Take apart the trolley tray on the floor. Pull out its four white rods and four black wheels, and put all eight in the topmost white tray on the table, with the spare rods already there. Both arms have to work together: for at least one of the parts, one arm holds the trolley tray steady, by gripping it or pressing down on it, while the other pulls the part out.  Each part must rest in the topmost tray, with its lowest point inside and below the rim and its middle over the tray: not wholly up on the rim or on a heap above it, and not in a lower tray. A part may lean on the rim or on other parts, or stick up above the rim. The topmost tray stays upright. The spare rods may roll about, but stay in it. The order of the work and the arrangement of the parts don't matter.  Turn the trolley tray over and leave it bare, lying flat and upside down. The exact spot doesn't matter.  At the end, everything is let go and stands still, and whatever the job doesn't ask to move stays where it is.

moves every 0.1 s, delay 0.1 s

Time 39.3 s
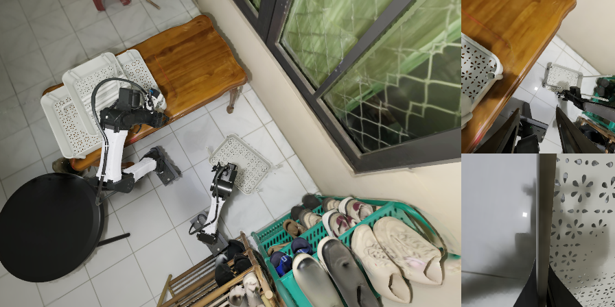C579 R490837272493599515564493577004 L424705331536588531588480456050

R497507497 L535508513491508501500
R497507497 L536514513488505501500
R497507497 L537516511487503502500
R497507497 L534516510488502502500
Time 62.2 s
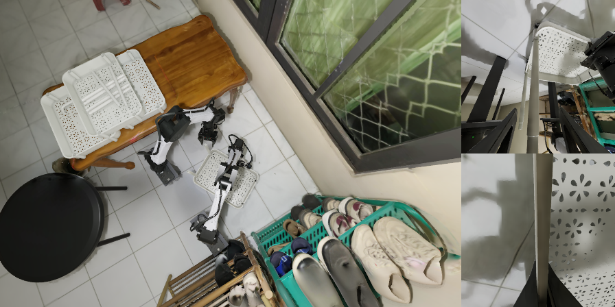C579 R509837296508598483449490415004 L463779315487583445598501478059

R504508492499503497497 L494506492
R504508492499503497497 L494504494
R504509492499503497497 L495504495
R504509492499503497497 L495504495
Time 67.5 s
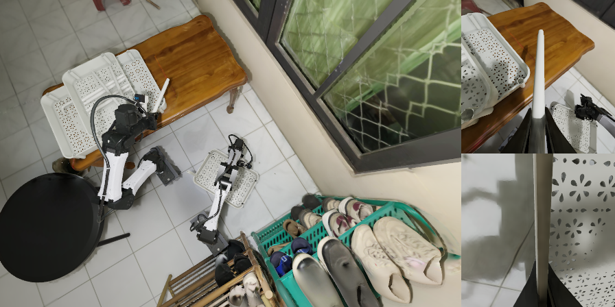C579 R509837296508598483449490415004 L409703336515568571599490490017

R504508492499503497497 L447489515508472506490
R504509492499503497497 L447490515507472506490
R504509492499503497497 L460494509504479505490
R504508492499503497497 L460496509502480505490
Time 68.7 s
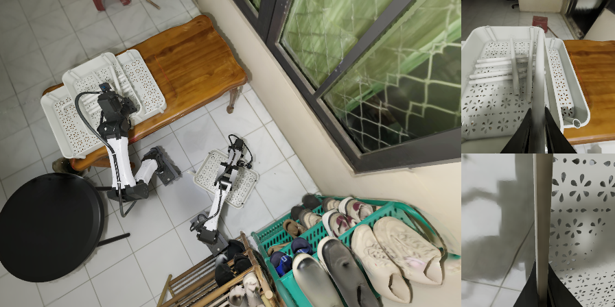C579 R509837296508598483449490415004 L373701350464561571587496548017

R504508492499503497497 L463501503500485504490
R504508492499503497497 L463504500499485503490
R504509492499503497497 L459504500500485503490
R504509492499503497497 L452506502501482504490
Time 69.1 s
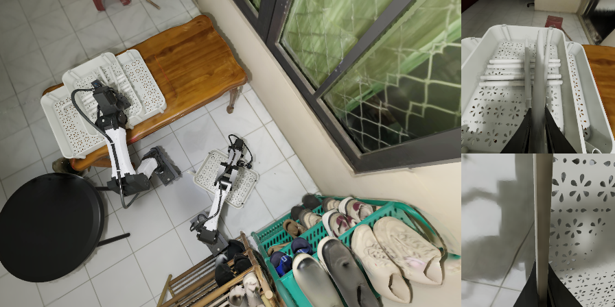C579 R509837296508598483449490415004 L362704354454561564580497560017

R504508492499503497497 L462507500500486503490
R504509492499503497497 L464511497499486503490
R504509492499503497497 L464512496499487503490
R504509492499503497497 L464514495499487503490
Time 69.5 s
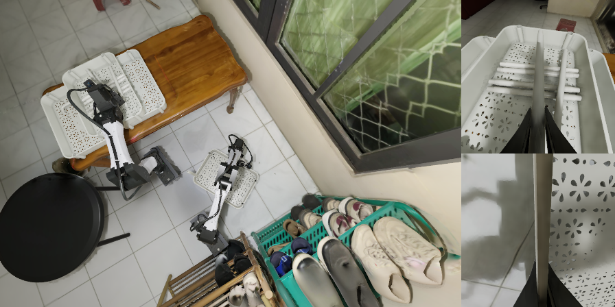C579 R509837296508598483449490415004 L352708356446560559572498569017

R504509492499503497497 L472512494499489502490
R504509492499503497497 L479510493499491502490
R504509492499503497497 L483509493500493503490
R504509492499503497497 L485510492500493503490
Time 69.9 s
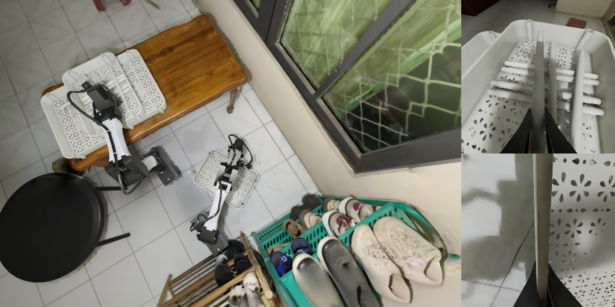C579 R509837296508598483449490415004 L347713357443561555568498573017

R504509492499503497497 L486509492499494502490
R504509492499503497497 L487505492499494502490
R504508492499503497497 L488503493500494502490
R504508492499503497497 L489504493500495503490
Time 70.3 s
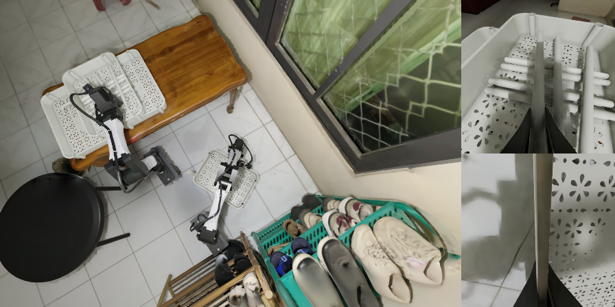C579 R509837296508598483449490415004 L346717356442561554567499574017

R504509492499503497497 L489505493500495503490
R504509492499503497497 L490505492499495502490
R504509492499503497497 L490502492499495502490
R504509492499503497497 L490498493500495503518
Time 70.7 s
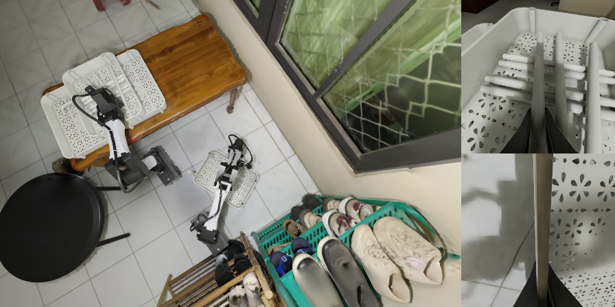C579 R509837296508598483449490415004 L346720356442561553567499574017

R504509492499503497497 L490497493500495503518
R504509492499503497497 L490496493500495503514
R504509492499503498497 L490496493500495503500
R504508492499503497497 L490496493500496502500
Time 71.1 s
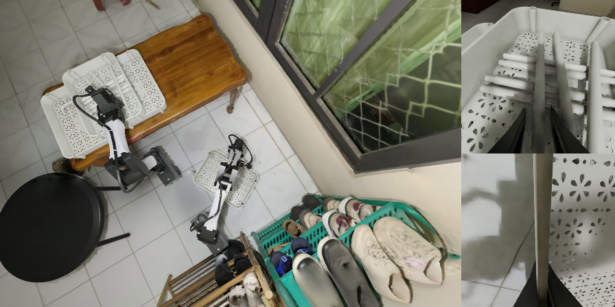C579 R509837296508598483449490415004 L345720356441561553567499574033

R504508492499503497497 L491497493500496502500
R504509492499503497497 L491497494500496502500
R504509492499503497497 L492497494500496502500
R504509492499503497497 L492496494500496502500
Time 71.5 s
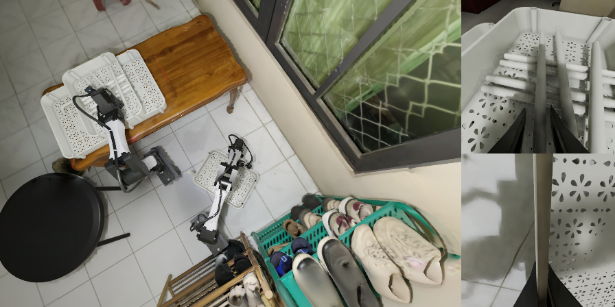C579 R509837296508598483449490415004 L345720356441561553566499575033

R504508492499503497497 L492496494500496502500
R504508492499503497497 L492496494500496502500
R504509492499503497497 L492496494500496502500
R504509492499503497497 L492496494500496502500
R504508492499503497497 L493496495500497502500
R504508492499503497497 L495497497500498502500
R504509492499503497497 L497497498
R504509492499503497497 L497497499
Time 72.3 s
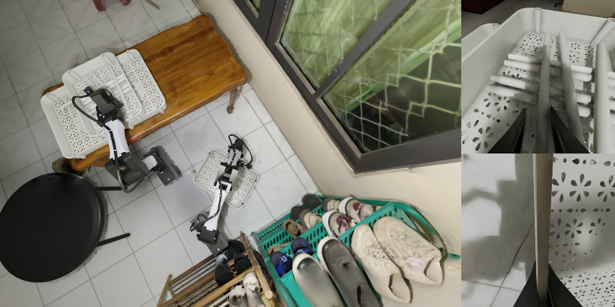C579 R509837296508598483449490415004 L344720355439561552565500576033

R504508492499503497497 L498497499
R504508492499503497497 L498497499
R504509492499503497497 L498497499
R504509492499503497497 L498497499
R504509492499503497497 L498497499
R504509492499503497497 L498497499
R504509492499503497497 L499498499
R504508492499503497497 L499498500
R504508492499503497497 L500498500
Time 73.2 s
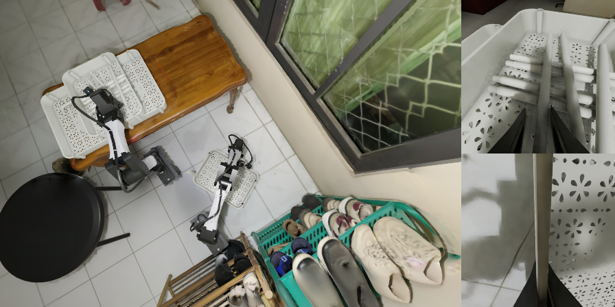C579 R509837296508598483449490415004 L343720355439560551564500577033

R504509492499503498497
R504509492499503497497
R504509492499503497497
R504509492499503497497
R504509492499503497497
R504508492499503497497 L508478498500502500500
R504509492499503497497 L516458497499503500500
R504509492499503497497 L526448500501507501500
R504509492499503497497 L534448505505511503500
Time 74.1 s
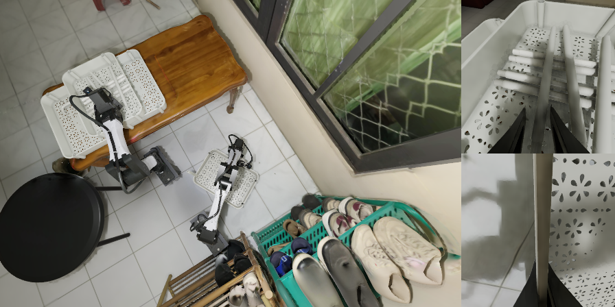C579 R509837296508598483449490415004 L347713352441564549565503576033

R504508492499503497497 L540462503503513501500
R504509492499503497497 L529475504501510501500
R504509492499503497497 L530478503501511500505
R504509492499503497497 L536481499499513500505
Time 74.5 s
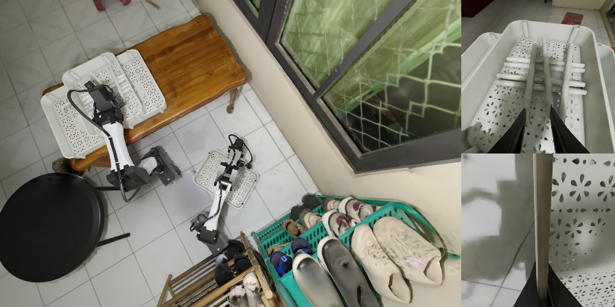C579 R509837296508598483449490415004 L357706352447565555573503568035

R504509492499503497497 L544479497499516500500
R504509492499503498497 L531479500502512500500
R504509492499503497497 L531481498502513500500
R504508492499503497497 L537486495499515499500
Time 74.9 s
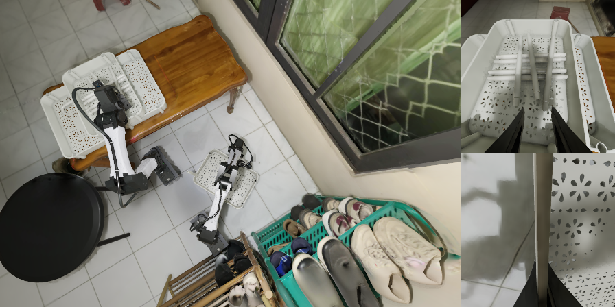C579 R509837296508598483449490415004 L367703349454567559581505558037

R504508492499503497497 L541486494499517499500
R504508492499503497497 L543484493500519499500
R504509492499503497497 L545486491499520498500
R504509492499503497497 L539488493500518498500
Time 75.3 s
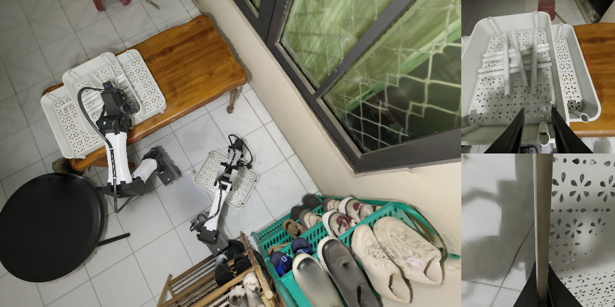C579 R509837296508598483449490415004 L380702345466570562591507542037

R504509492499503498497 L539489494500519498506
R504508492499503497497 L543492493498522498506
R504508492499503497497 L536492495498518497500
R504509492499503498497 L538493496498519497500
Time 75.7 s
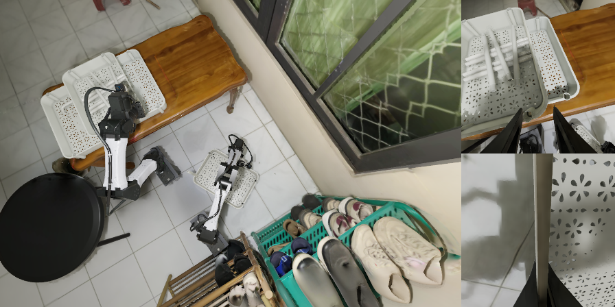C579 R509837296508598483449490415004 L391701343478573565597508523043

R504509492499503497497 L543495495497521497500
R504509492499503497497 L534496496498517497500
R504508492499503497497 L535498495496518496500
R504508492499503497497 L540501493493520497500
